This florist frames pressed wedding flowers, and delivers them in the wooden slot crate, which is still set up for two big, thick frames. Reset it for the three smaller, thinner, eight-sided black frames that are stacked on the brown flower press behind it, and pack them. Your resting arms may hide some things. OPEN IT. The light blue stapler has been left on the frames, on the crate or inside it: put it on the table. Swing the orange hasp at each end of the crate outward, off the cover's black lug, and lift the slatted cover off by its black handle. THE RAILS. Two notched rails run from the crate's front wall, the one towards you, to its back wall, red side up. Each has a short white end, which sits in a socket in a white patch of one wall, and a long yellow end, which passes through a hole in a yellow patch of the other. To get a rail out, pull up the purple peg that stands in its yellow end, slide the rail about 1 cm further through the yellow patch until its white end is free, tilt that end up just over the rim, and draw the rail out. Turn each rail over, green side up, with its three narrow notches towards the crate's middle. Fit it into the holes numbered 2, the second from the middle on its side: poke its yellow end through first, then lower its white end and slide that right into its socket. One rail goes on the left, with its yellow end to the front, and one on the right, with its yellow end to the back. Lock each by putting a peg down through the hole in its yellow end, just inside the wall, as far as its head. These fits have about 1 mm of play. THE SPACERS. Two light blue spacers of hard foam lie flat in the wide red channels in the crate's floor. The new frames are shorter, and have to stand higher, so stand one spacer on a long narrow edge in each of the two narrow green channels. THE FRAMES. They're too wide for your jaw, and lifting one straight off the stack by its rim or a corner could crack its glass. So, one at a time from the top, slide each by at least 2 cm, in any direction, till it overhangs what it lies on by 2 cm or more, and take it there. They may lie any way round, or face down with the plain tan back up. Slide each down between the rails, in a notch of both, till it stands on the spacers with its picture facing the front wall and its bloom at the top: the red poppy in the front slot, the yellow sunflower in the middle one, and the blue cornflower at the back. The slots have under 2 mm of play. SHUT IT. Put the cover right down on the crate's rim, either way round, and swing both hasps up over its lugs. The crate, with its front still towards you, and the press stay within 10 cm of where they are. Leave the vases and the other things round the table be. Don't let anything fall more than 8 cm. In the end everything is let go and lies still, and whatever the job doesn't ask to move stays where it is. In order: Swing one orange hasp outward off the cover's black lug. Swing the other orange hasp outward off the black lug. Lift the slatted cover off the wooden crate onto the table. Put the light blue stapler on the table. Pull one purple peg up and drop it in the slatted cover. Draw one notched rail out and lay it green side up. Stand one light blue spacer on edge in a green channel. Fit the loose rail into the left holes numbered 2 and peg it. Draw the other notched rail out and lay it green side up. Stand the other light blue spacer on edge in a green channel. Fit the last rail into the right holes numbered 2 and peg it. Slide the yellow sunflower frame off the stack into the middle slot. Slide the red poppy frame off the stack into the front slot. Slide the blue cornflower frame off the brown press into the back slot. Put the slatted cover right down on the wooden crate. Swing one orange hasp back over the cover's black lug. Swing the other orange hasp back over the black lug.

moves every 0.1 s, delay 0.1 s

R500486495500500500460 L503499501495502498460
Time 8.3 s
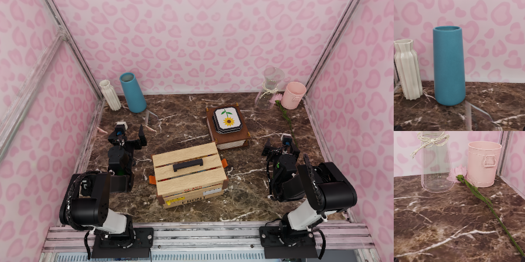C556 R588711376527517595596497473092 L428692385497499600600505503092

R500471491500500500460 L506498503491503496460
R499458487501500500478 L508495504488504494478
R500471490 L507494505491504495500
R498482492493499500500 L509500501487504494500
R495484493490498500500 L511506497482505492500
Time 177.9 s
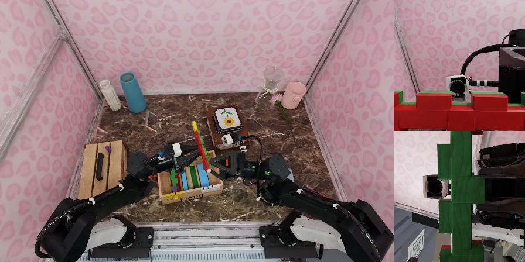C556 R504655320402480503480597517063 L505658337595474520527528408019

R500500499500500500460
R500500500500500501460
R500500500500500501470
R500500500500500501471
R500500500500500501471
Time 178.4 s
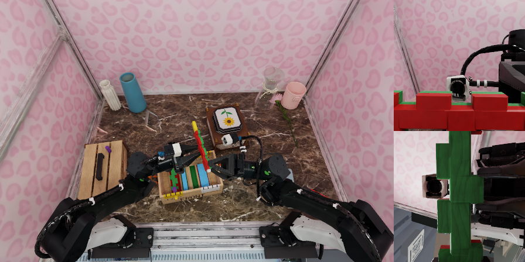C556 R504655320402480503480597517029 L505658338595474520527528408019

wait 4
L500500500500500500518
L500500500500500500518
L500500500500500500515
R502498499
R502498499
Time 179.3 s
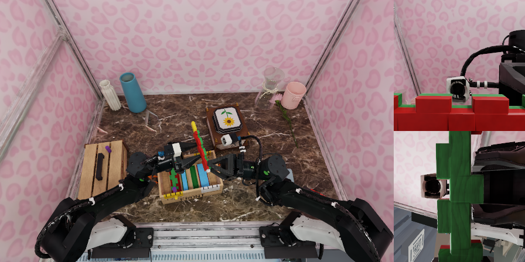C556 R503655320402479502480597517029 L505658338595474520527528408035

R502499499
R509501500 L486504497
R516503500 L473508494
R519506503500502499490 L473508497496500500516
R518507507499503498490 L482501500492502499516
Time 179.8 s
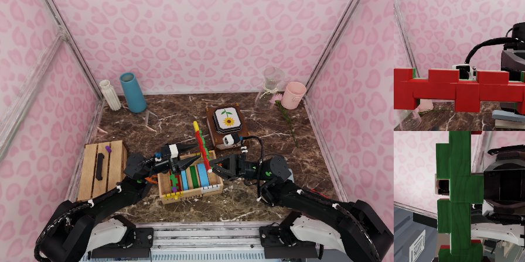C556 R506655321402479504479596516029 L500661338594476523529526408039

R510510519499508494490 L499499506486503500509
R504515531497513490490 L509503513480502501500
R500516527497511490490 L510501512483501501500
R500515534497515488490 L512503517481499501500
R502517540498518486490 L514506519478497501500
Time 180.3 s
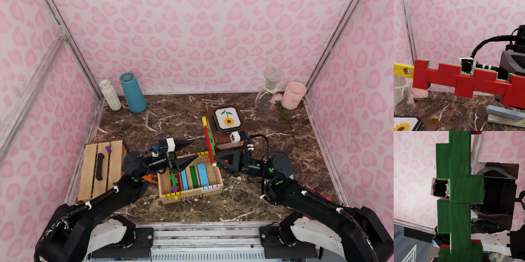C556 R509659328402485515487598516029 L499663341594481527529510405051

R505521546498521483490 L517509523474496502500
R508527547498522480490 L518510524473495503500
R511531543498521477490 L517512523472494503500
R514533540497520475490 L517515522472493504500
R518532536497518473490 L516517520472492505500
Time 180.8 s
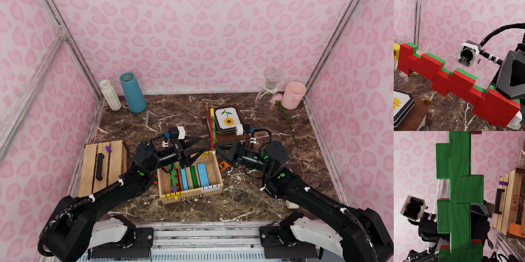C556 R510665343407503537509599515029 L506668348593494535534483407051

R521531532497517473490 L515517519472492505500
R524532526496515471490 L514515517473491506500
R526533522495513470490 L514515516474491507500
R529532517495511469490 L513514513474490508500
R531532513495510469490 L511516511474489508500
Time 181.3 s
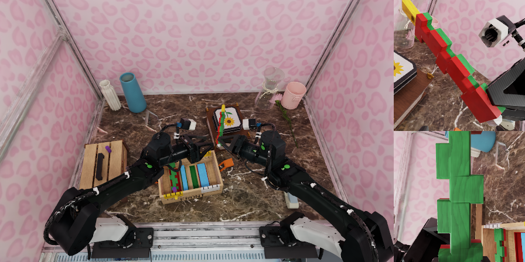C556 R518674355423532556542590507029 L512676354589517543546455423051

R534532507494508469490 L509517508474488509500
R535532503493507468490 L508518506475488510500
R537530499492505468490 L506519504476487511500
R538529495492503468490 L504519501476487512500
R541529491491502468490 L501519499477486514500
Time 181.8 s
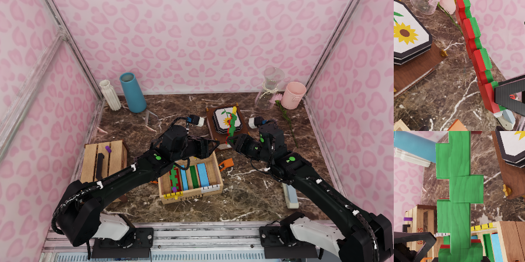C556 R528682357442555560568573499029 L516682356580539546560443444051

R542529488490501468490 L499519497478485515500
R543528484489499468490 L497520495480485516500
R543526481488498468490 L494522492480484517500
R544525477487496469490 L490523491482483518500
R544524475487496469490 L487523489483483519500
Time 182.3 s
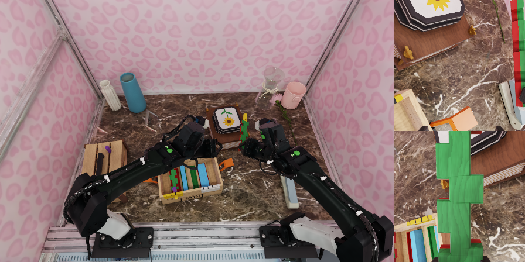C556 R543691353469578554591542492029 L517690354560566545579447471051

R545524473486495470490 L484523488485482520500
R544524471485494471490 L482522487487482521500
R541528472486494474490 L479522486489482523500
R537532473486493477490 L476521485491482524500
R530541476488494481490 L473520486494483524500
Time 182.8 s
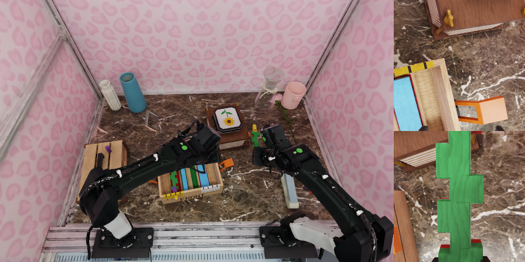C556 R556698346490589544599514494029 L514697349537583542593463492051

R525549477488495485490 L472519486496484524500
R518541482491497489490 L475514490497487520500
R512537491495498493490 L477511491499488518500
R507537498498499496490 L477509492501489517500
R506542498498499497490 L479508492502490517500
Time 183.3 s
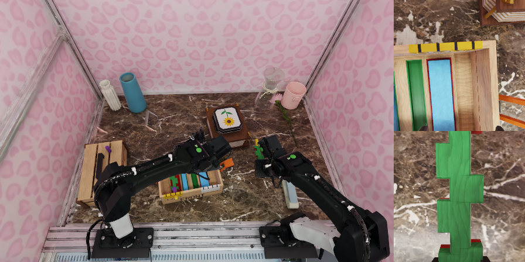C556 R563714340501594534600499498029 L507705344509591541599487507051

R505533499 L483506494502492514500
R504526501 L487501498502494510500
R503522503 L490497500502496506500
R503524500 L493495501501497504500
R504523498 L495496501501498503500
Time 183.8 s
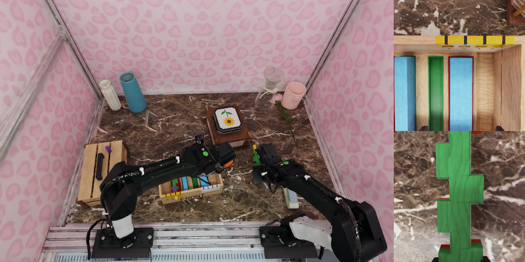C556 R563726340502594534600498499029 L503707342497590542599498513051

R504519498 L496496500501498503500
R504515498 L496498500
R505514497 L497500499
R505514496 L498501499
R506514495497500498490
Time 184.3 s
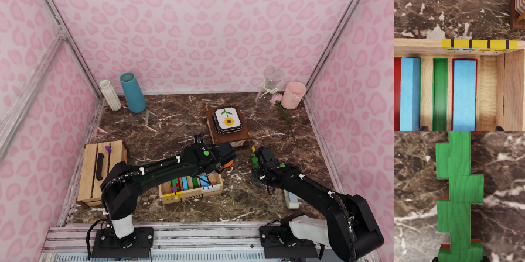C556 R563731340502594535600499499029 L502706342494590543599500515051

R505515495497500498490
R506512494497500498490
R506509494497500498490
R506506494497500498490
R506506493496500498490
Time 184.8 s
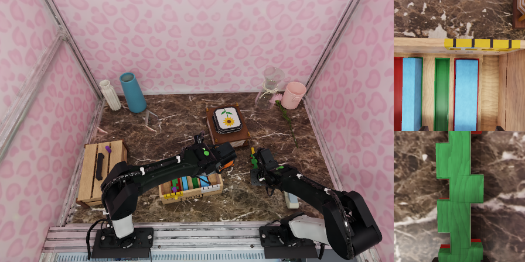C556 R563734341502593536600499499029 L502706342493590543599500515051

R506506492496500498490
R506506492496500498490
R504505493496500499490
R503504494497500499490
R502502496
